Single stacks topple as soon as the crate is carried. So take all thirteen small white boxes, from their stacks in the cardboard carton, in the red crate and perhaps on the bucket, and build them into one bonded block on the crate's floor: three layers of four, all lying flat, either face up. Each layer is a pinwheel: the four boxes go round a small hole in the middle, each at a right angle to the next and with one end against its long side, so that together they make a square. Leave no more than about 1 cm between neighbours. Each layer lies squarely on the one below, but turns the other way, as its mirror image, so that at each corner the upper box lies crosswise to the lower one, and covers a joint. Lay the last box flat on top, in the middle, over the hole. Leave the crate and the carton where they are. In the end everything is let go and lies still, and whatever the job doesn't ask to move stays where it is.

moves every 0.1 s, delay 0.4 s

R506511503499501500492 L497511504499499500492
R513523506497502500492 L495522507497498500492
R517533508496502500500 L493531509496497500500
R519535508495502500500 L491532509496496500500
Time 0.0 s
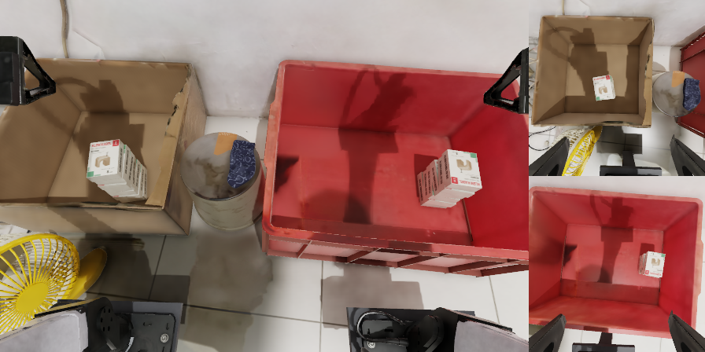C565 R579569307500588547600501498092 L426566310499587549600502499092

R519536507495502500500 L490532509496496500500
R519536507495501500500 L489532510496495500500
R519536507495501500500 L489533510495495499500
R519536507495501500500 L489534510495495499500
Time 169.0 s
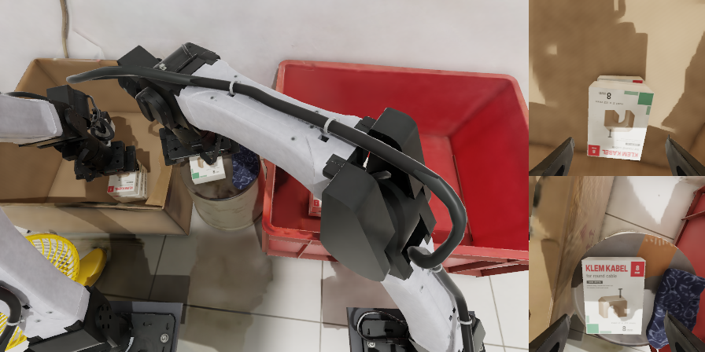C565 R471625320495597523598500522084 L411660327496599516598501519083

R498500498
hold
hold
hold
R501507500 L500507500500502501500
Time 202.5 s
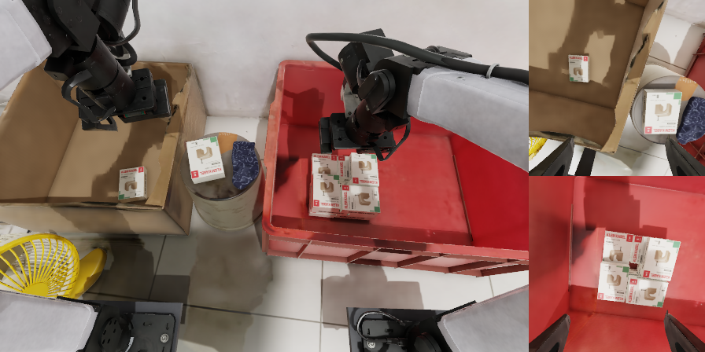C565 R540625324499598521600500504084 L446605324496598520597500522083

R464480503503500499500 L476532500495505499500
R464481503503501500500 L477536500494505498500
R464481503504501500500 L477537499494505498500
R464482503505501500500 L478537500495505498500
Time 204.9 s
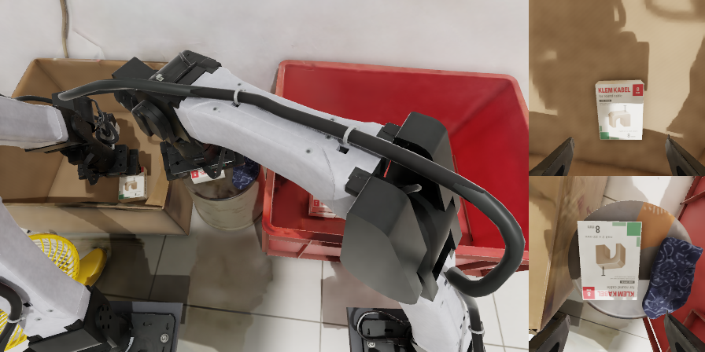C565 R474622312497598520597498524084 L411662328495598518599503513083

R500505503 L501518494497501497500
R499505503503501500500 L501518494498501497500
R500504503 L501515493498501497500
R500501503 L501512493497501497500
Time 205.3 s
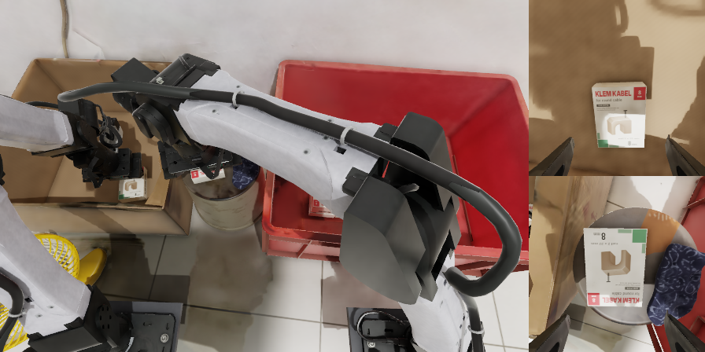C565 R473623313495597522597500524084 L411667328495598518599503512083

R499498503 L501510494497500497500
R499497504503501500500 L501509495497500497500
R499497504503501500500 L501509495498500497500
R499497504503501500500 L501509495498501497500
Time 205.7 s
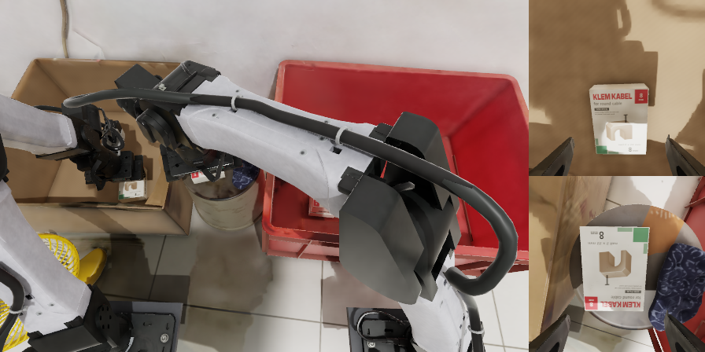C565 R473625313495597522597500524084 L411669328495598518599503512083

R499497503 L500507496498500497500
R499497502 L500504498
R499498501
R499498500 L500499502
R499498500 L500499502
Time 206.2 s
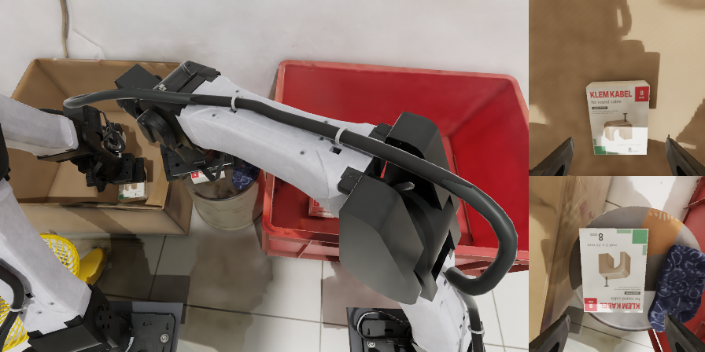C565 R473625313495597523597499523084 L411670327496599516599502512083

R499498500 L499499502
R499498500 L499499502
R499498500 L499499502
L499498503
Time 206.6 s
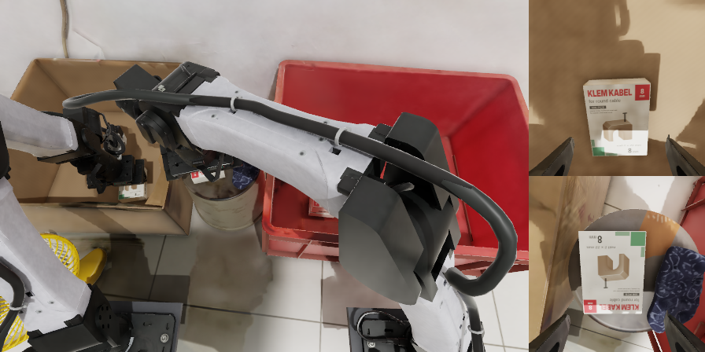C565 R473625314496597524597499523084 L412672326498599516599500512083

L499499503
L499499502
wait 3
R499505501 L499507501500499500500
R498511501 L499512501500498500500
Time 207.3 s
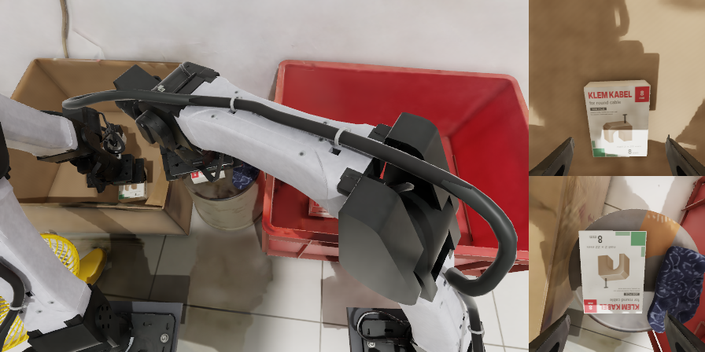C565 R473625314496597524597499523084 L411671326498599516599500512083

R499515500 L499515500500497500500
R503519497498500498500 L499513502501496501500
R504520497498500497500 L499510503501496501500
R504520497497500497500 L499509503501496501500
R504521497497500497500 L498508503501496501500
R504523497497500497500 L498508504502497501500
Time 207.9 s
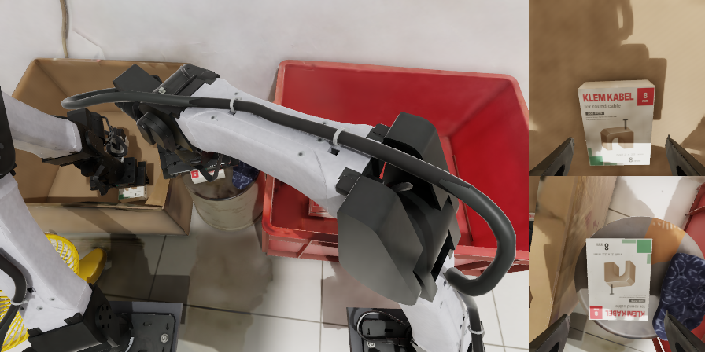C565 R471626315493596526597501523084 L412675326498599515599500512083

R505525496497500496500 L498507505502497501500
R506523496497500496500 L498505503501497501500
R506520496497500496500 L498502503
R506517496497500496500 L498500504
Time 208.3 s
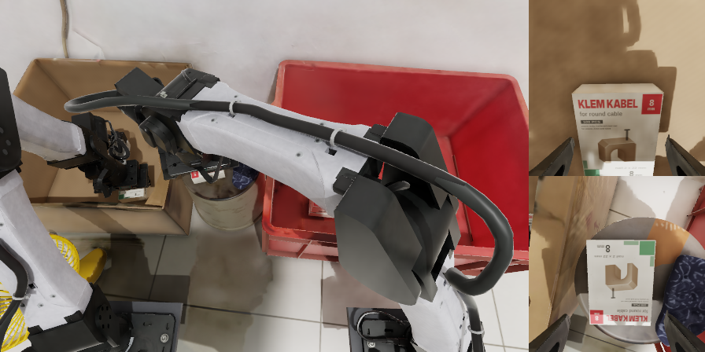C565 R471627315492596527597502523084 L412679326498599514599500515083

R505516496497500496500 L498499504
R505516496497500496500 L499500503
R505516496497500496500 L499500503
R505513497498500497500 L499500502
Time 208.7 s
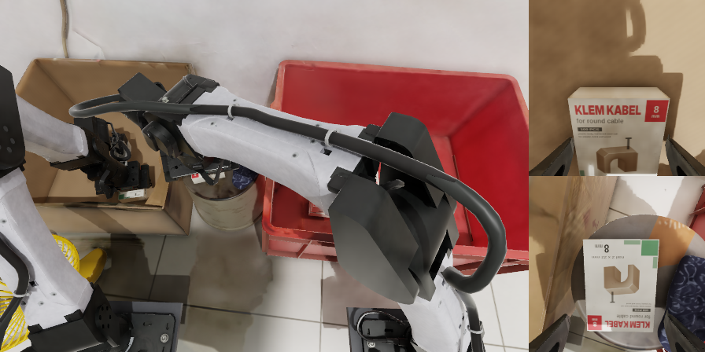C565 R471629315492596527597501523084 L412680326498599514599499516083

R504508497
R502503499
hold
hold
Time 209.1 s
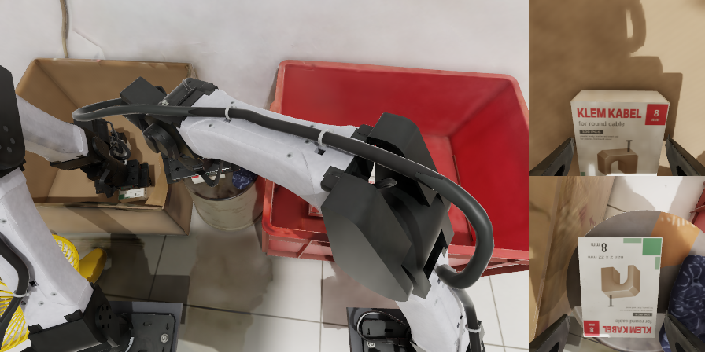C565 R471632315494597525597500523084 L411680327498599515598499517083

hold
hold
R500500500500500500470 L500500499500500500470
R500500500500500500470 L500500499500500500470
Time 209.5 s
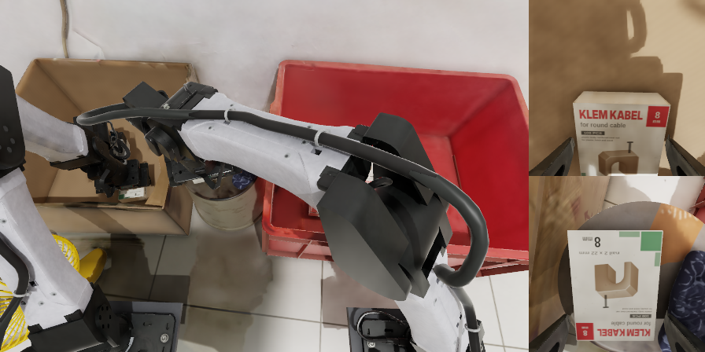C565 R472633314496597525597499523084 L411680327497599516598500518083

R500500500500500500486 L501500499500500500486
R500500500500500500490 L501500499500501500489
R500500500500500500490 L500500498500500500489
R500501500500500500490 L500501498500500500489
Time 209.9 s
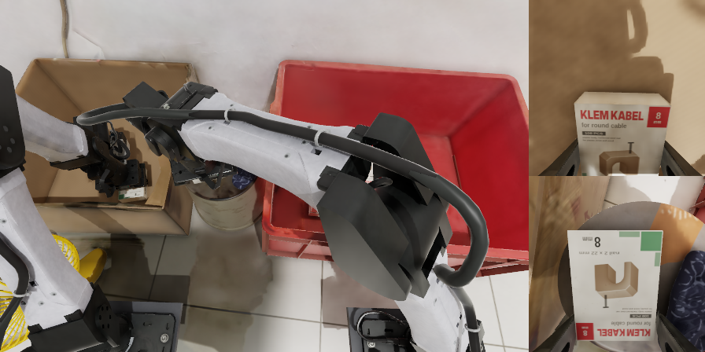C565 R472633314496597525597499523069 L411680327497599516598500518068

R499491501501500502490 L499494503502500501490
R498482502502500504490 L498487507503501501490
R498470502503500504490 L498476507504500501490
R498458501503500504490 L498464508504500501490
R503436503505493506490 L499449507504500501490
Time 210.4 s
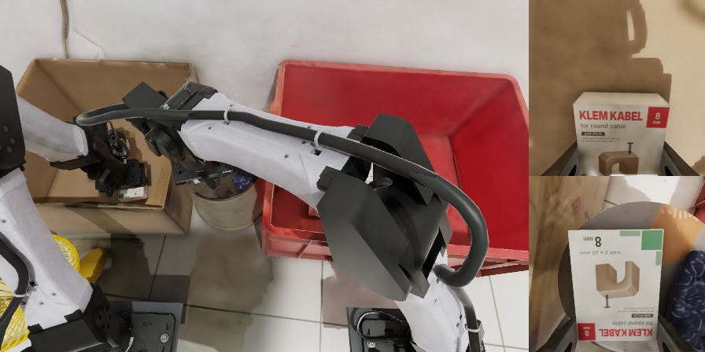C565 R472633314496597525597499523065 L411680327497599517598500518065

R506417507509487510490 L499441507505500501490
R502423509509487511490 L499455508505500501490
R515421512510484511490 L500456507505500501490
R530429515510482508490 L503454503
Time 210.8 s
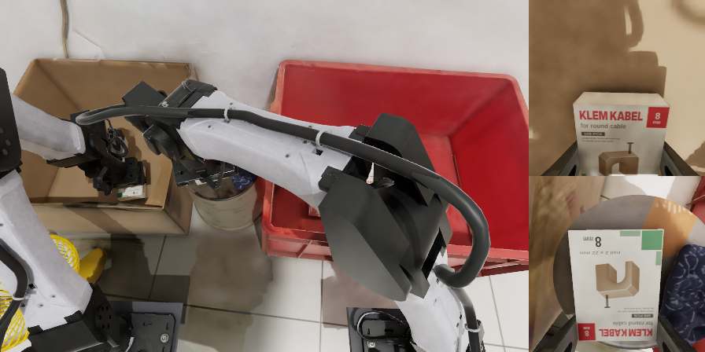C565 R474632313498597523597496523065 L411676327497599516598500518065

R538440514509482506490 L504444506504499501490
R536449512508482505490 L505438512507499501490
R523463506506486504490 L503450516508499502490
R522472504506486503490 L505451514507499501490
